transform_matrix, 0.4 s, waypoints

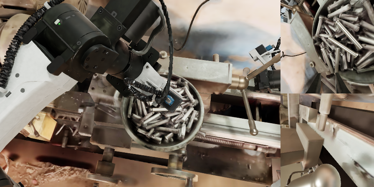R 384 -310 45, 9 83 -56, 19 -56 -80, 0. L 285 -13 274, 21 -43 -87, -67 59 -46, 24. Camera 59 0 713, 39 2 -92, 3 -100 -1
right matrix: 0.977 0.192 0.094 0.384 0.031 -0.564 0.825 -0.310 0.212 -0.803 -0.557 0.045; gripper: 0.000
left matrix: -0.713 -0.667 0.215 0.285 -0.681 0.589 -0.435 -0.013 0.164 -0.457 -0.874 0.274; gripper: 0.024

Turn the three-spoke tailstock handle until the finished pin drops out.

right matrix: 0.895 0.376 0.242 0.426 -0.016 -0.514 0.858 -0.306 0.447 -0.771 -0.453 0.094
left matrix: -0.731 -0.662 0.168 0.276 -0.658 0.617 -0.432 -0.014 0.182 -0.426 -0.886 0.269
